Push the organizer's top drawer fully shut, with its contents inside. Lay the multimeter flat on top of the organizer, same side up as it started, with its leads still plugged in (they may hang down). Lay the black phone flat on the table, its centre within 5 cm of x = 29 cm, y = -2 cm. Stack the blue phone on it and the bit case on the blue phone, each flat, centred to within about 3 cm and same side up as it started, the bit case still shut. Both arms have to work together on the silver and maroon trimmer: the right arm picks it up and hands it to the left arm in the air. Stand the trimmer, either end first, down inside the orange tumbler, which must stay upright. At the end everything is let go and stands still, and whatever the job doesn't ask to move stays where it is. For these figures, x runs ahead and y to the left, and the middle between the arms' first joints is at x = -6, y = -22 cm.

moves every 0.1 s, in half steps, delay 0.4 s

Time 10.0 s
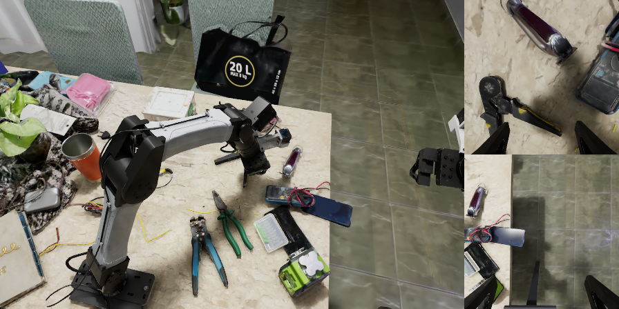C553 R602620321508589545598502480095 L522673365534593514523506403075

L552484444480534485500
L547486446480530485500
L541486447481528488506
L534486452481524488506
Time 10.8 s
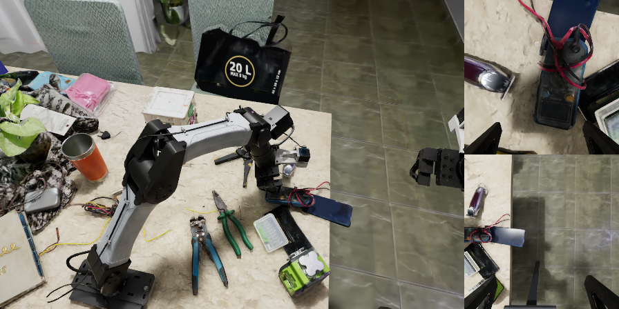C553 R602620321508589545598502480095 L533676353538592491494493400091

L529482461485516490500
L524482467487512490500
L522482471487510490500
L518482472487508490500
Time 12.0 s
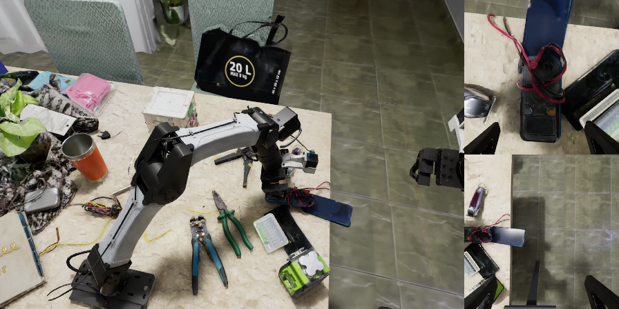C553 R602620321508589545598502480095 L537675347540589480483485403091

hold
L501510504
L501522504
L501540506
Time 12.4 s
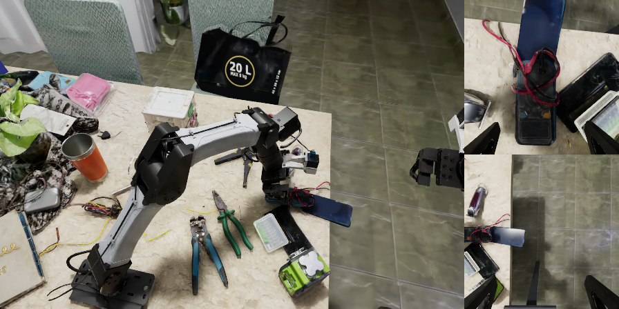C553 R602620321508589545598502480095 L538675346541589478482484403091

L501554506
L501556506
L503548506
L503542506
L503534504
L502534502
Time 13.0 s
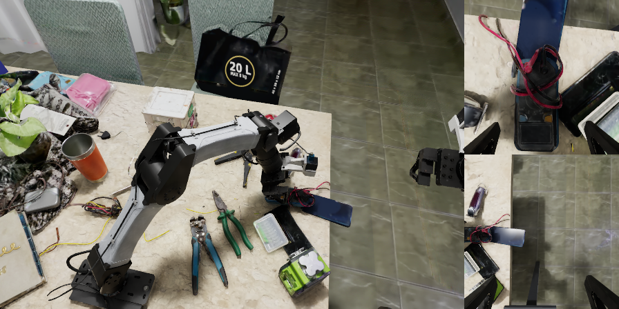C553 R602620321508589545598502480095 L538679346541589478482484403091

L500534500
L500536500
L500536500
L500532500
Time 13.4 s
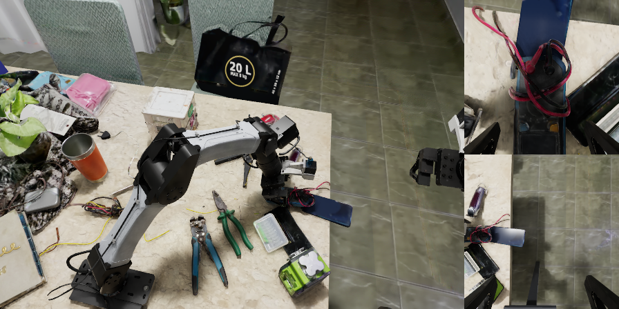C553 R602620321508589545598502480095 L538683347542588478482485403091

L498526500
L498520500
L498518500
L498518500
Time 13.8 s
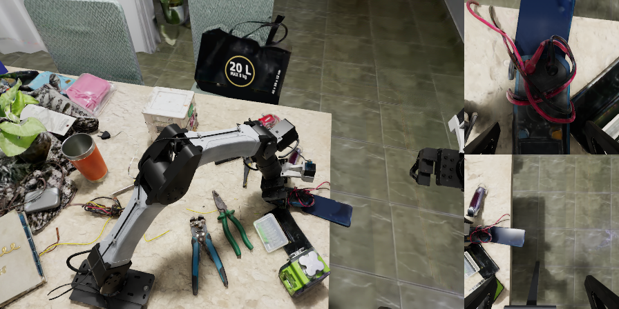C553 R602620321508589545598502480095 L538686347542588479482485403091

L496518499
L496516499
L496512499
L500506502
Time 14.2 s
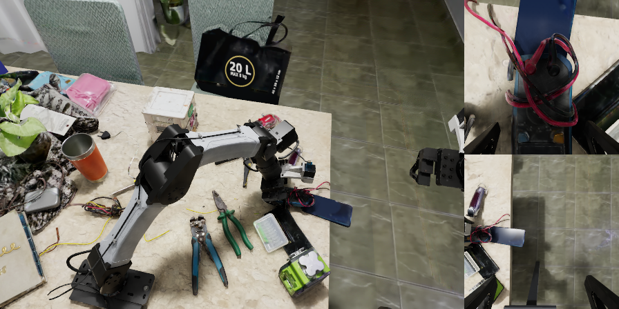C553 R602620321508589545598502480095 L539686347542588479482485403091

hold
hold
hold
L500500502500500500460
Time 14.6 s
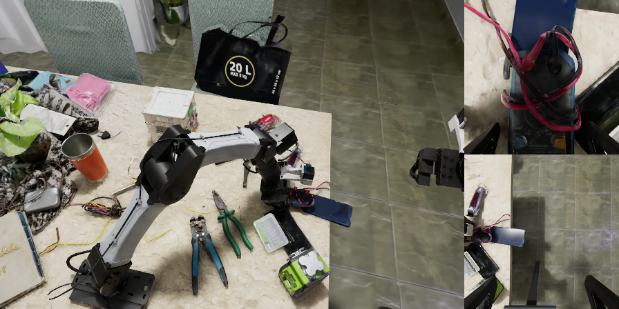C553 R602620321508589545598502480095 L538688346541588478482484403091

L500500502500500500460
L500500502500500500460
L498498500500500500460
L498498500500500500460
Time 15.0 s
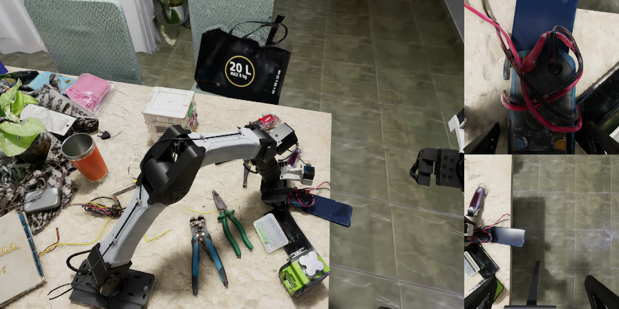C553 R602620321508589545598502480095 L538688346541588478482484403073

L498498500500500500460
hold
hold
L498492500
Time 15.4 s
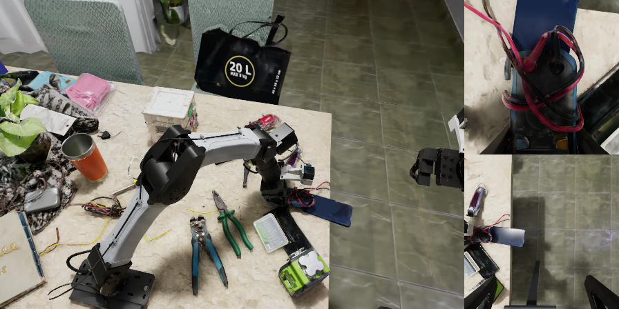C553 R602620321508589545598502480095 L538688346541588478482485403061

L498486500
L498478500
L498472500
L500472500
L502472502
L502472502
L504474502
L506474503
L506474503
L505474505
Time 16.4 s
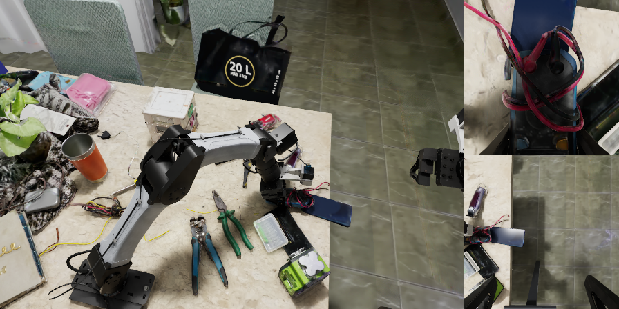C553 R602620321508589545598502480095 L538688346540589478482484403061

L507476505
L509478505503500494490
L509482505503500494490
L507482505
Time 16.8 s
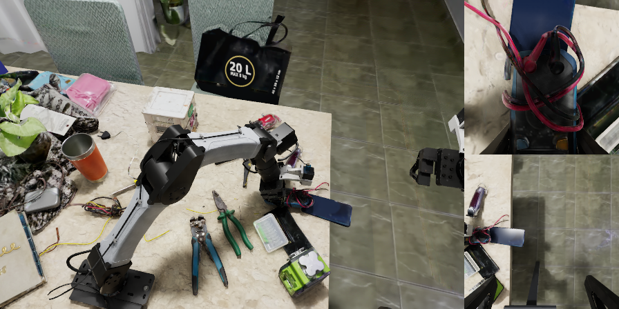C553 R602620321508589545598502480095 L537688346539589477483483403061

L506486503
L506488503
L504488502
L504488502
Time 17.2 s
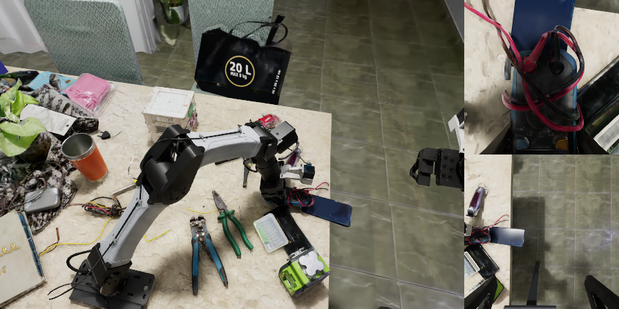C553 R602620321508589545598502480095 L538687346539589478482483403061

L504488502
L504490502
L504494502
L504496501
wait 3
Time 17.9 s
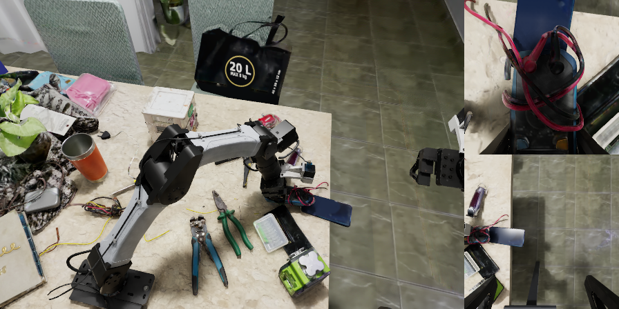C553 R602620321508589545598502480095 L538685346540589478482484403061

L500484500
L500470500
L489432507500496500490
L474400511500492502490
L449404520499482504490
L429424533499474508490
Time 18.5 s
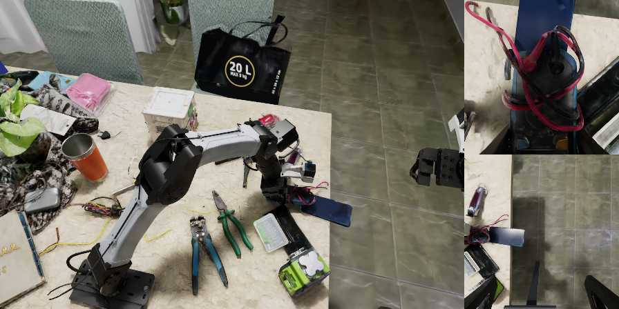C553 R602620321508589545598502480095 L539684347541589479482485403061

L412456543496468512490
L425498531494474515490
L424516528491474519490
L424516528493472519490
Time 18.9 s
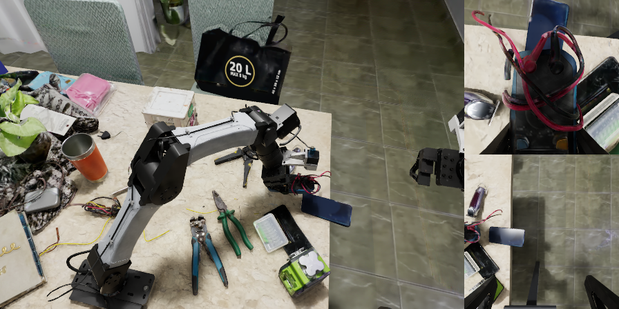C553 R602620321508589545598502480095 L537667350546587484486489402061

L417502536494468517490
L432496530496474514490
L429490535498472512490
L425494535498472512490
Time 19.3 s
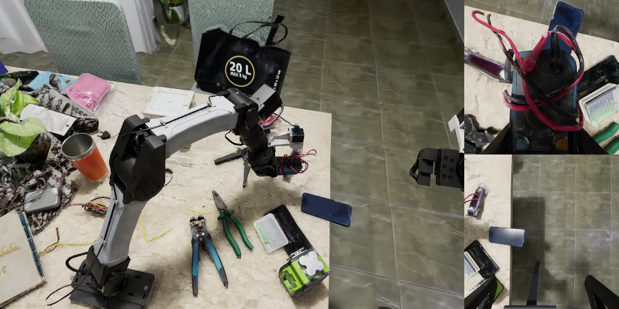C553 R602620321508589545598502480095 L527662356546588488500487401061

L417496538496468514490
L429504531496474514490
L429504533498472514490
L425504533496472514490
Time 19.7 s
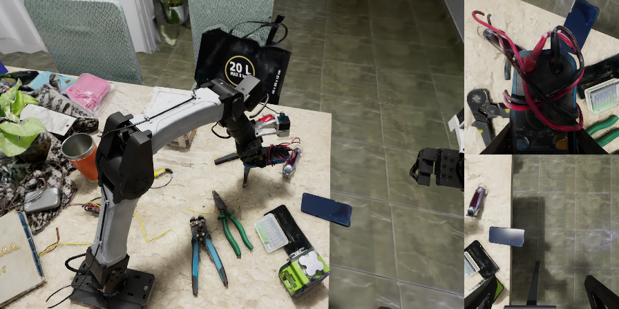C553 R602620321508589545598502480095 L518657362547588495513488402061

L417500538496468516490
L429504531496474514490
L427502535496472514490
L427498535498470512490
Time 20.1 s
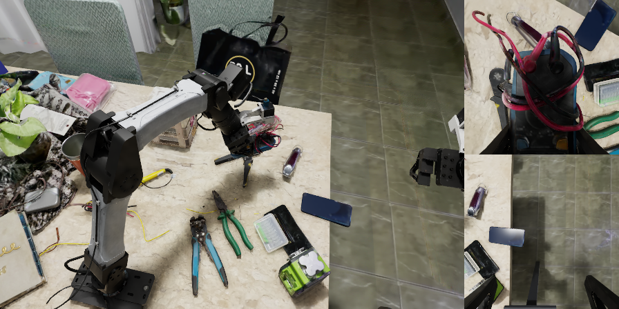C553 R602620321508589545598502480095 L509653368546589502526488404061

L420490542498466512490
L433492536500472512490
L430490539500472512490
L430490541501470510490
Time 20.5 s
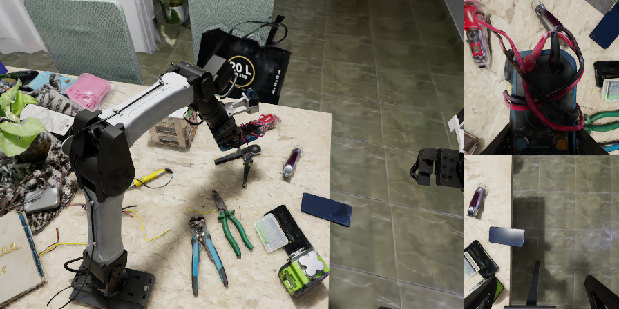C553 R602620321508589545598502480095 L500651374543590507539488409061

L419486546499466510490
L433492538499472510490
L430492539500472512490
L428496539498470512490
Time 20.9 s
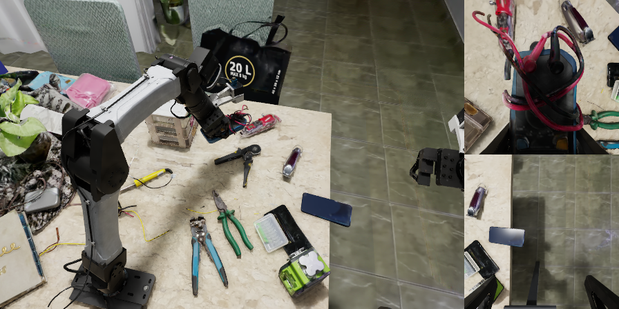C553 R602620321508589545598502480095 L491648380540591513552490415061

L420494544498466512490
L433502538496472512490
L428508541496472512490
L428516541494470513490
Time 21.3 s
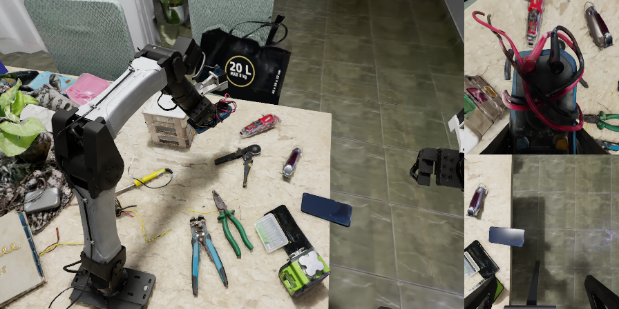C553 R602620321508589545598502480095 L481644386537591520563491423061

L419518548492466513490
L434528542490472513490
L432538546490470513490
L430542545488468515490
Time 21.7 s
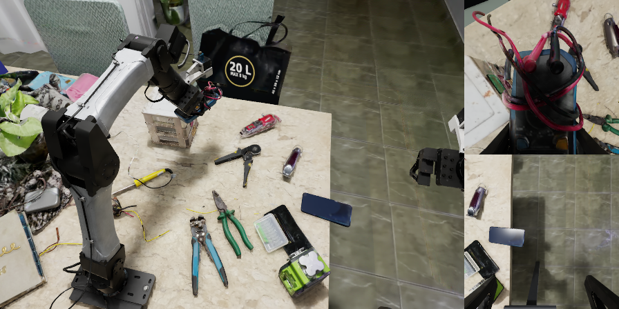C553 R602620321508589545598502480095 L472638392534590527573493432061

L419538552488464513490
L413546565490462513490
L415560564490464513490
L430570556488470513490
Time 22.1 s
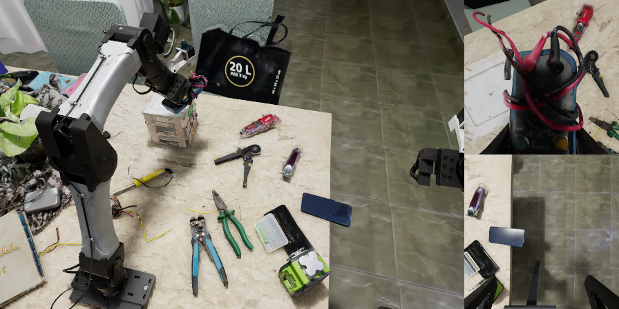C553 R602620321508589545598502480095 L463635398529590533582495442061

L456582543486480512490
L475582537489486511490
L486578532491492509490
L488574531495494509490
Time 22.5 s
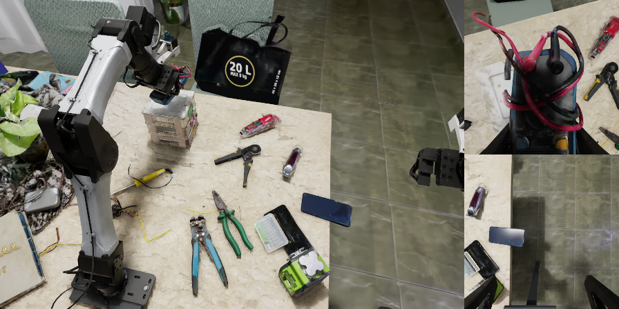C553 R602620321508589545598502480095 L452635407522590537590496457061

L488576529493494509490
L488576527493494509490
L487570525493494509490
L487572523493494509490
